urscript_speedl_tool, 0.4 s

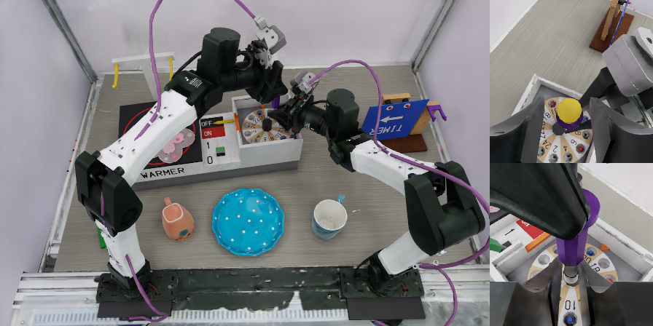R 56 721 586, -79 11 60, 60 0 80, 14. L 58 618 589, 81 34 48, 51 0 -86, 46. Camera 938, -3 86 51, 100 3 0

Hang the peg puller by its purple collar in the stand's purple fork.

speedl(in_tool([-0.013, 0.037, -0.059, -0.21, 0.01, 0.03]), a=5) # right
rq_move(255) # right
speedl(in_tool([0.005, -0.001, -0.042, 0.00, 0.00, 0.00]), a=5) # left
rq_move(112) # left
